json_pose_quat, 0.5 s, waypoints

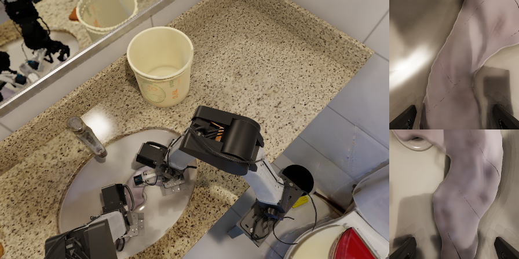R 310 -109 -105, 20 -2 -98, 88 -45 19, 95. L 294 121 -113, 20 15 -97, -60 -76 -24, 95. Camera 64 16 796, 30 -30 -90, -71 -71 0
{"right": {"position": [0.310, -0.109, -0.105], "rotation": [0.061, 0.846, 0.523, 0.082], "gripper": 0.095}, "left": {"position": [0.294, 0.121, -0.113], "rotation": [0.103, -0.936, 0.330, -0.070], "gripper": 0.095}}

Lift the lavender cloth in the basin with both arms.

{"right": {"position": [0.318, -0.107, -0.110], "rotation": [0.059, 0.847, 0.522, 0.086]}, "left": {"position": [0.303, 0.121, -0.119], "rotation": [0.098, -0.938, 0.323, -0.082]}}
